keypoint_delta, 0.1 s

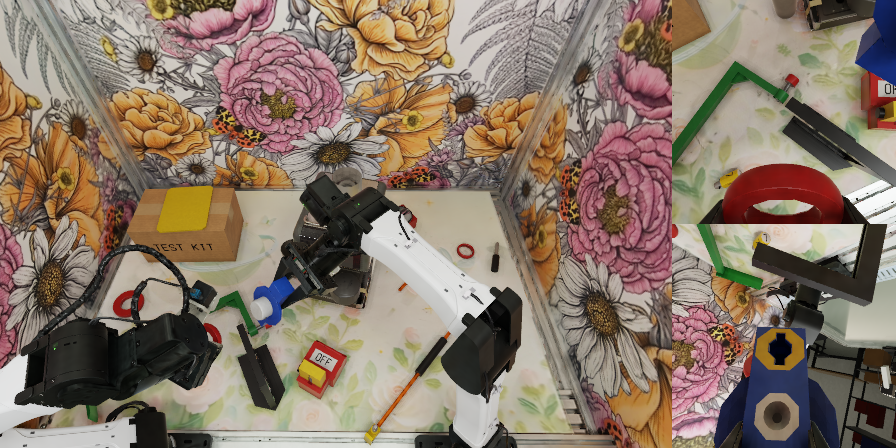R -102 591 325, -72 58 -37, 60 25 -76, 32. L -235 625 254, 17 82 55, 90 10 -43, 60. Camera 883, 0 77 64, 100 1 0

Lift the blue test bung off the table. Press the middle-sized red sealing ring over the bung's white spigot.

R498494494515496466476479515 L504475491495474529574481505
